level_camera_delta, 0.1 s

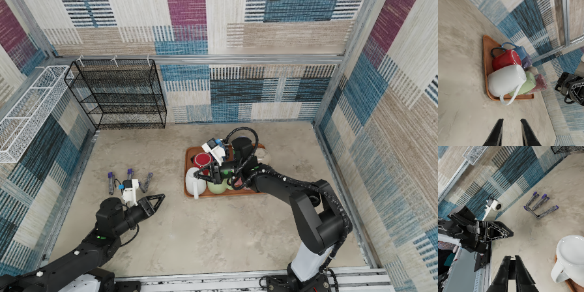R -85 685 440, -97 23 0, 16 66 74, 8. L -219 756 388, 62 29 73, 56 -81 -16, 22. Camera 883, -1 77 64, 100 2 0

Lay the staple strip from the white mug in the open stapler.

R499480502484520517497 L521471491494505479499
